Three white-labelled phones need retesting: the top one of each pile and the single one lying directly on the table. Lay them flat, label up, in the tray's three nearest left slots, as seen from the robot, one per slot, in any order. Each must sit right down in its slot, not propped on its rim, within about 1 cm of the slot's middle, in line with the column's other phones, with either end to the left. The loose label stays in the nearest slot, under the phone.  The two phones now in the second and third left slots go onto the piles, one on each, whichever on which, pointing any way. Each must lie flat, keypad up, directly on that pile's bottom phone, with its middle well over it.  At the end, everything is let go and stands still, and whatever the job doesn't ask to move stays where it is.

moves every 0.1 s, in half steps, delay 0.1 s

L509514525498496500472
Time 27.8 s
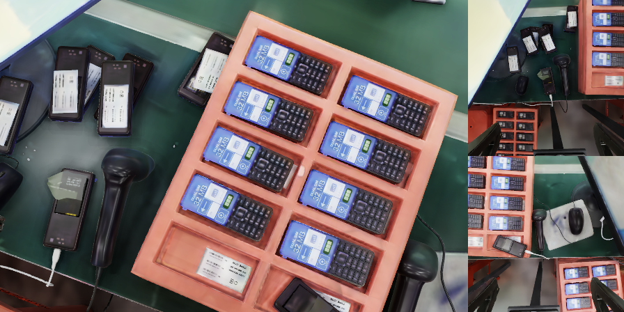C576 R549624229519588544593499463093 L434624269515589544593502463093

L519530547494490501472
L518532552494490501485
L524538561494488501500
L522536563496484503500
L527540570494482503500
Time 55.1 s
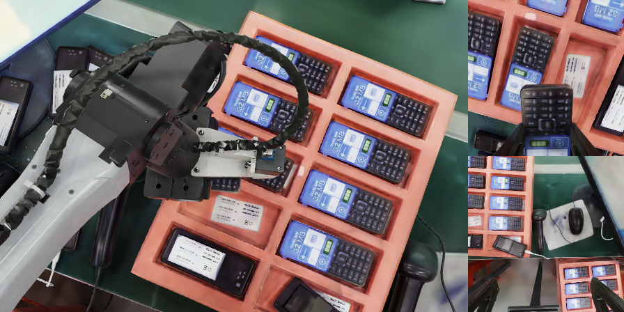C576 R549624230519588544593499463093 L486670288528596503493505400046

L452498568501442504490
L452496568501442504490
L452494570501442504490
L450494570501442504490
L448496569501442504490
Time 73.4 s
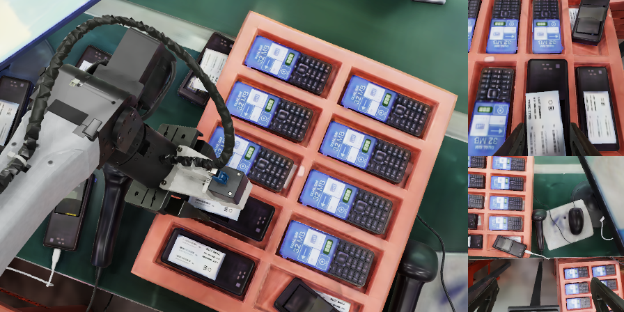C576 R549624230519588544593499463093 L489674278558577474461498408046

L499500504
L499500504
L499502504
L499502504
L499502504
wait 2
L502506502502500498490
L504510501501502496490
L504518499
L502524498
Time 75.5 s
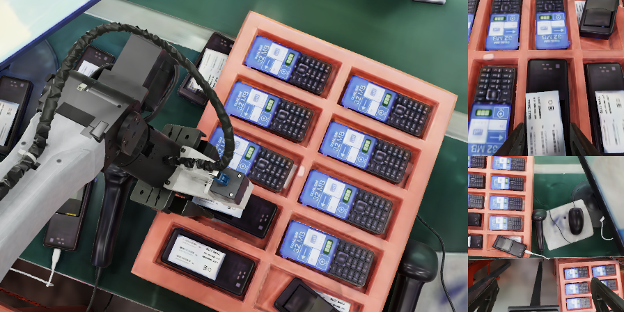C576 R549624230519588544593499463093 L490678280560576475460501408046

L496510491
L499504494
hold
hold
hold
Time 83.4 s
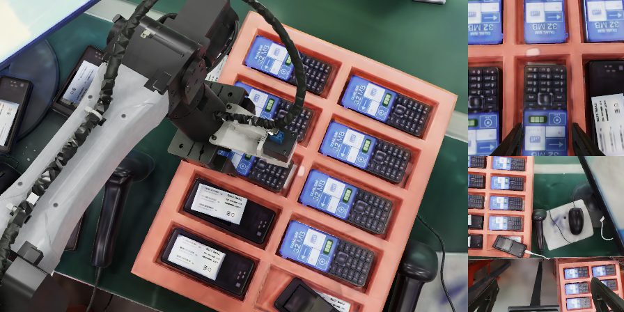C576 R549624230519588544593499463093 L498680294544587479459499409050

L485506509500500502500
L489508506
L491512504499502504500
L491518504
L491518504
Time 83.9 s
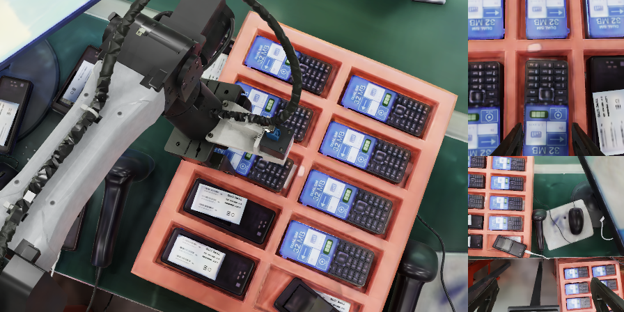C576 R549624230519588544593499463093 L497680294544587479460499409050

L491516504
L491516504
L491516504
L491516504
L489518504
L491516504
L493516503
L493516503
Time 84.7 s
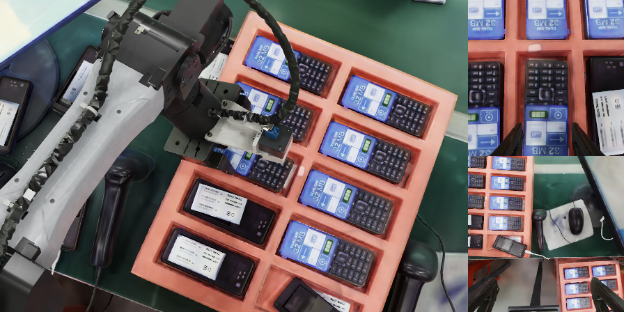C576 R549624230519588544593499463093 L497680294545587478460498409050

L493516503
L494500503502502502500
L497486505504500497500
L495486505
L491486508
L489492508
L487496508502500500500
L487498508
L494500501498502500500
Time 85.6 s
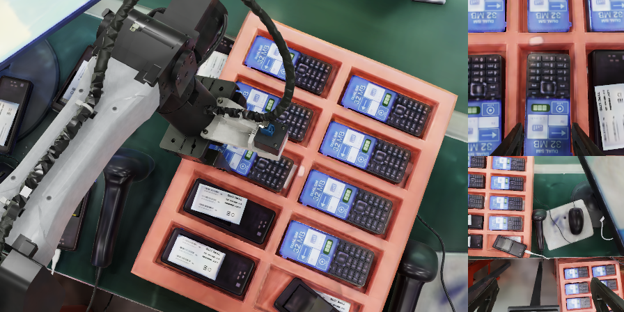C576 R549624230519588544593499463093 L495680296545587479460498408050

L498500500
L498502500
L498506498498500500500
L498510498
L498510498
L498510498
L498510498
L498510498
L498510498
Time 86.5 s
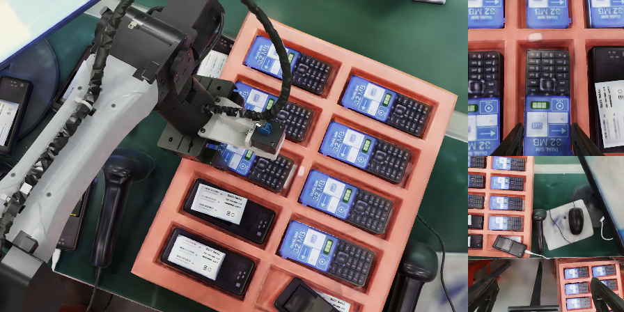C576 R549624230519588544593499463093 L495681296545587478459498409049

L498510498
L498510498
L498510498
L500498500500500502500
L502488502504500497500
L502480502
L502472502505500495500
L502468502507500495500
L502464502507500495500
L502464502507500495500
L502466502507500495500
L502466502507500495500
L502464502507500495500
L502464502507500495500
L502464502507500495500
L502466502507500497500
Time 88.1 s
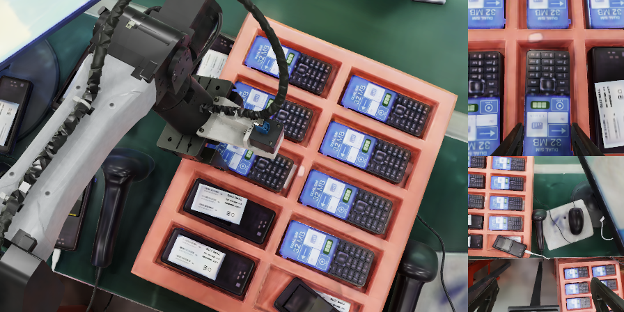C576 R549624230519588544593499463093 L495681296546586478460498409049

L502466502507500497500
L504468501505500495500
L506474499503502495500
L506486497
L506494497
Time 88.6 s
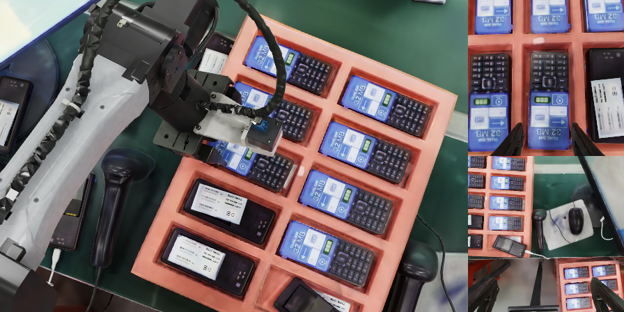C576 R549624230519588544593499463093 L494677296546587481460501409049

L506496499
L506496499
L506498499
L506502497
L504504497
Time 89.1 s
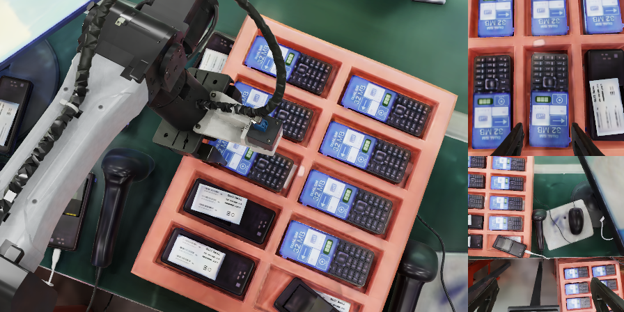C576 R549624230519588544593499463093 L495676296547586481459502409049

L502506498
L502508500
L502508498
L500508500
L500508500
L500508500
L500508500
L500508500
L500508500
L500508500
L500508500
L500506500
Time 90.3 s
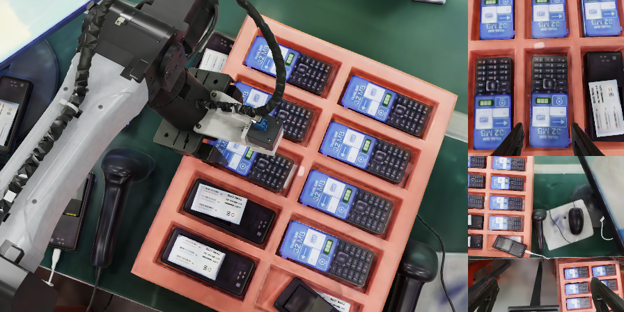C576 R549624230519588544593499463093 L495676296547586481459502409049

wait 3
L505502495501500504500
L512502490
L514504487503500507500
L517504485504502509500
L512504488504502509500
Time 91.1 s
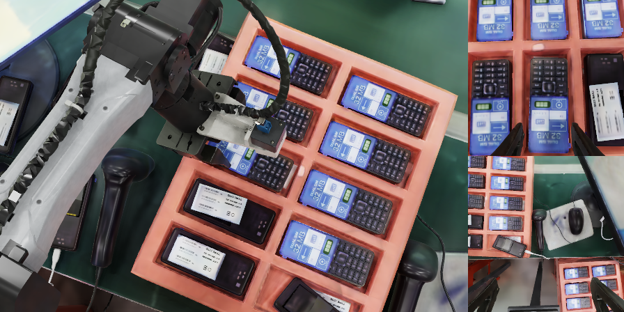C576 R549624230519588544593499463093 L496677295547586480459501409049

L505506493503500507500
L498512498503498507500
L496516501503498507500
L496514499503498507500
L498506500505498505500
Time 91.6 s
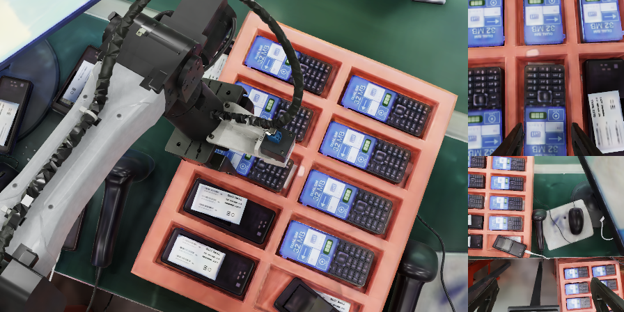C576 R549624230519588544593499463093 L498678294545587479458500409049

L500504500505498505500
L500498500505500505500
L500494500505500505500
L500494500505500503500
L500494500505500503500
L500494500
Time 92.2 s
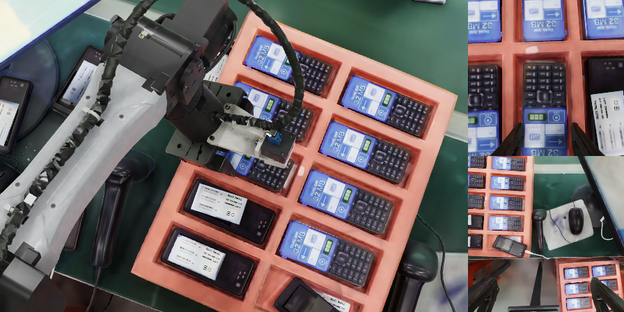C576 R549624230519588544593499463093 L497680294544588480458500409049

L500494500
L500494500
L500494500
L500494500
L500496500
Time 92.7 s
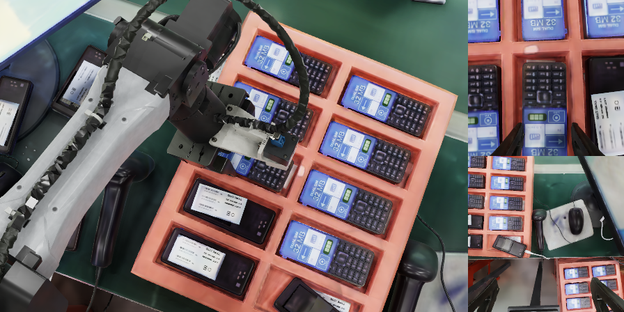C576 R549624230519588544593499463093 L498680294542589481458501409049

L500496500
L500496500
L500496500
L500496500
L500496500
L500496500
L500496500
L500496500
L500496500
L500496500
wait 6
L496500503
L495500505500498500500
L494502503
L498506500
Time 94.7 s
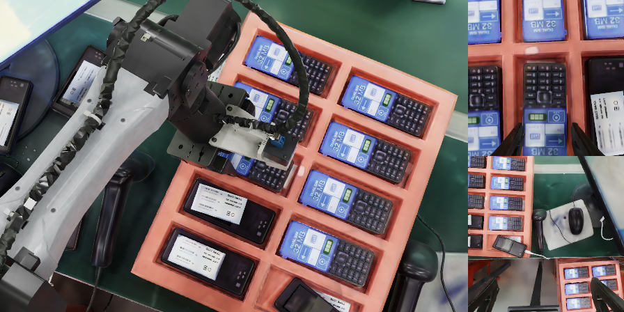C576 R549624230519588544593499463093 L498679294542589481458501409049

L498508500498500502500
L498510502
L497510505
L495512507
L494512509498498502500
L490512510
L488512512
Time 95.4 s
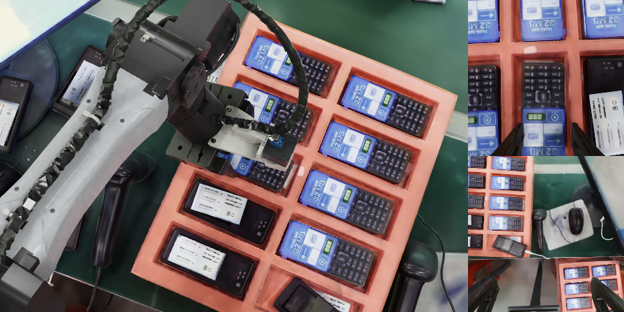C576 R549624230519588544593499463093 L497680293542589481458501409049

L488514512498496502500
L488514510
L490516510
L489518508
L491520506496498503500
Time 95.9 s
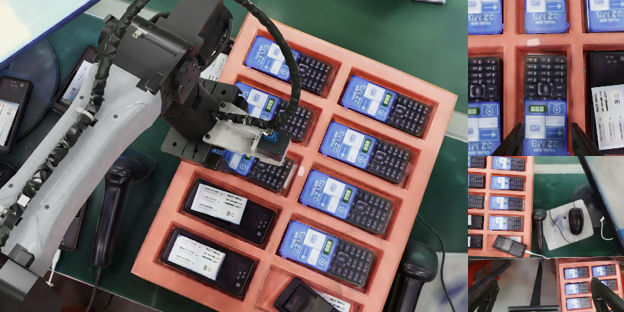C576 R549624230519588544593499463093 L496679295543589482460501409049

L493520503
L494520503
L494520503
L494520503
L494520503
L496518501
L498520500
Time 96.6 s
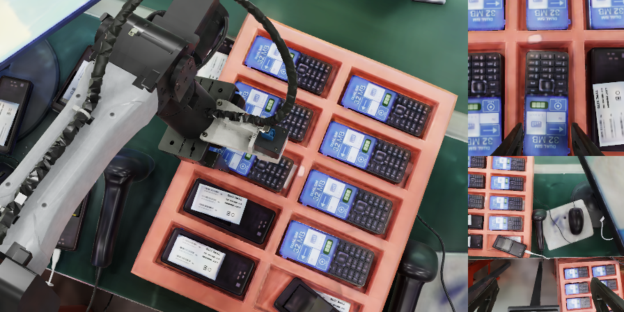C576 R549624230519588544593499463093 L495679295543589482460501408049

L498518500
L500518498
L500516500
L500514498
L500514498
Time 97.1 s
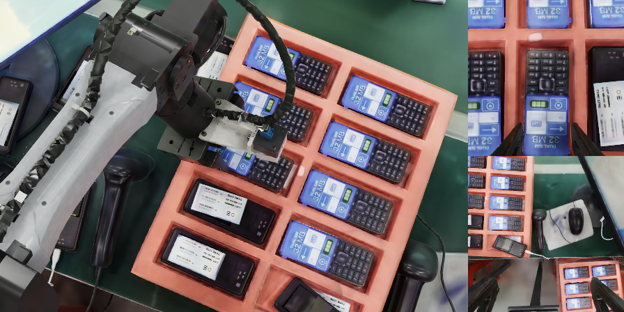C576 R549624230519588544593499463093 L495680295543588482461500408049

L500514500
L498514500
L500500500502500502500
L504488501504500499500
L504488501
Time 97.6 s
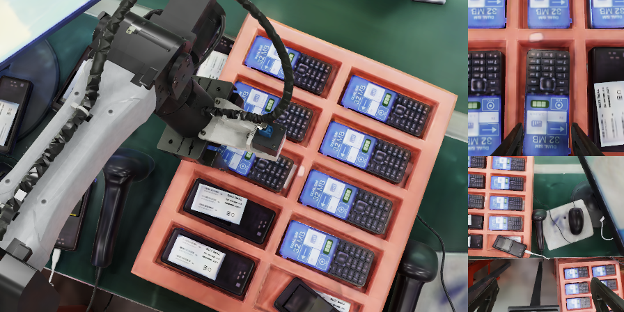C576 R549624230519588544593499463093 L495680296544588481461500408049

L506490501
L508492500
L510494498
L510498498502500502500
L512502498
L509502496
L509500496500500502500
L509504494
L507508495499500504500
L507508495
L507508495
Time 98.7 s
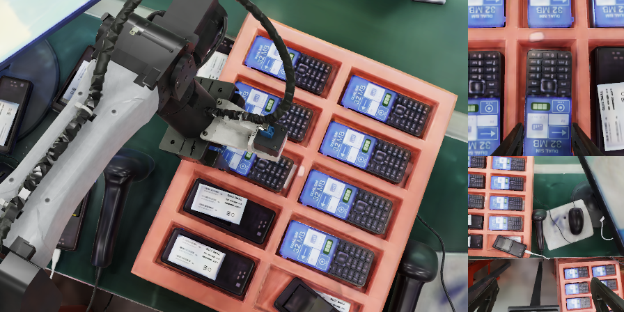C576 R549624230519588544593499463093 L495681296544588481461500408049

L507508495
L509508494
L507508495
L507508495
L507508495
L507508495
L507508495
L507508495
L502492498502500498500
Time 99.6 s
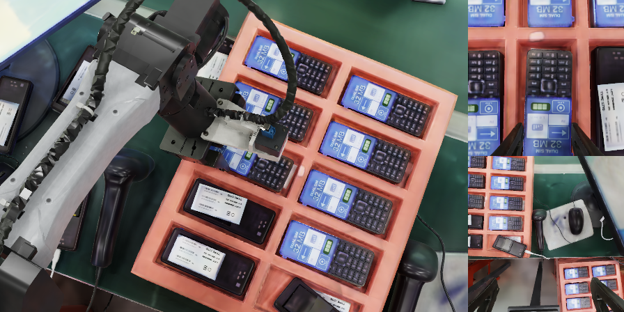C576 R549624230519588544593499463093 L495681296543588481461499408049

L496476501505500495500
L494476501505502495500
L490478502503502495500
L490478502
L490478502
L492484500
L490490500502502498500
L492490500
L490496500
L488502500500502500500
L488502500
L487504498
L488506500
L487508498498502500500
L487508498
L488508500
L488508500
L487508498
L487508498
L487508498
L487508498
L488508500
L488508500
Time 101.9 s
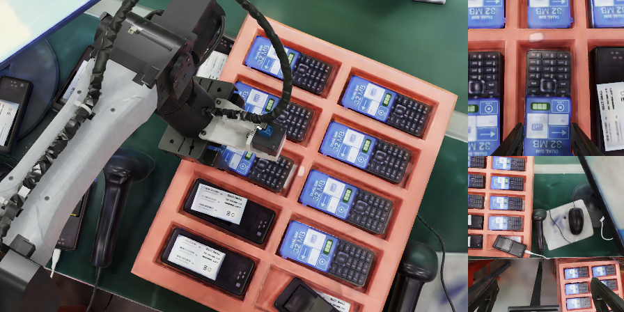C576 R549624230519588544593499463093 L495681296545587480460500408049

L488508500499500506495
L487508498499500506495
L490504500
L491502498
L491502498
L500500500500500500500
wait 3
L500500500500500500489
L500500500500500500489
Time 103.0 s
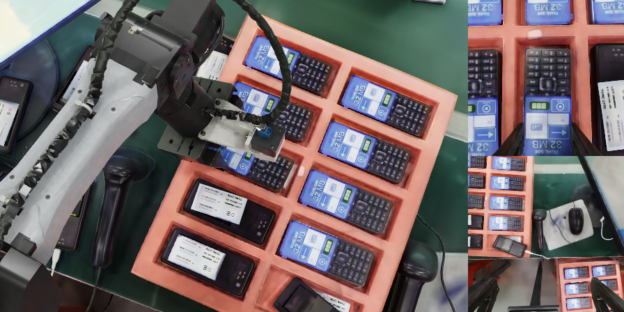C576 R549624230519588544593499463093 L495682296544587480459500409046

L500500500500500500490
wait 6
L500496500
L500490500502500500490
L500476502506500497490
L501464504507500495490
L501448504511500492490
L501432504513500492490
L501428504515500491490
L501424504516500489490
L503424506516500489490
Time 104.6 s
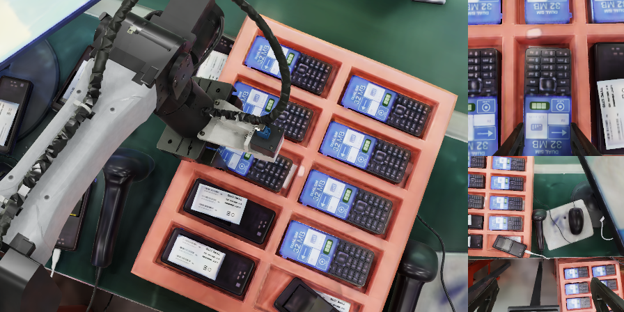C576 R549624230519588544593499463093 L494682296544588480459500409046

L505424505514500489490
L505426503512500490490
L507426503512500490490
L507426503512500488490
L507426503512498490490
L507426503512498490490
L507432505512498490490
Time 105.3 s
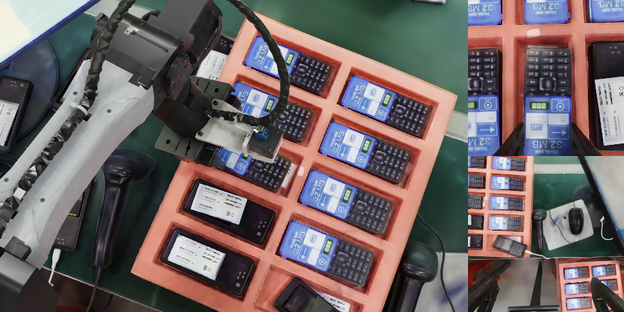C576 R549624230519588544593499463093 L494680296544588482459501409046

L510446508510498490490
L512464510508500490490
L514484508504500491490
L511498502
L510502500
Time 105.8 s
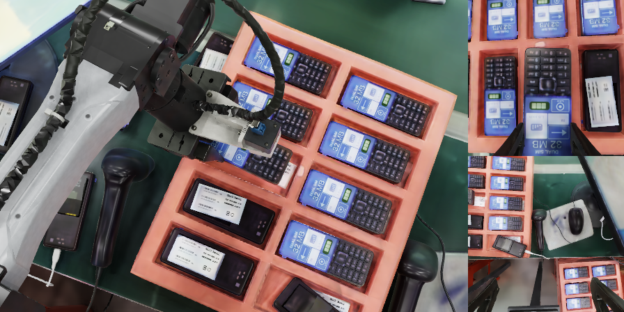C576 R549624230519588544593499463093 L493672296546588486460507409046

L510502500
L508504500
L504504499
L502506498
L501506496
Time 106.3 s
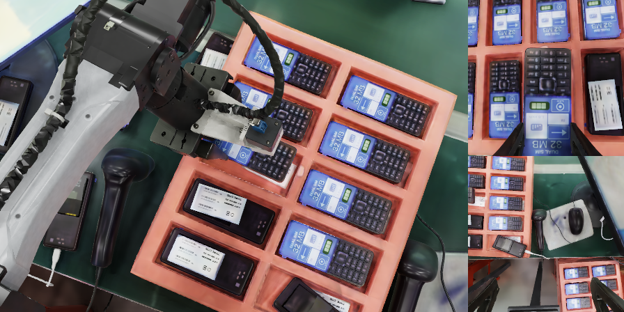C576 R549624230519588544593499463093 L495672297549586487460509409046

L499506496
hold
hold
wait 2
L481492508500484502490
L460484514498470502490
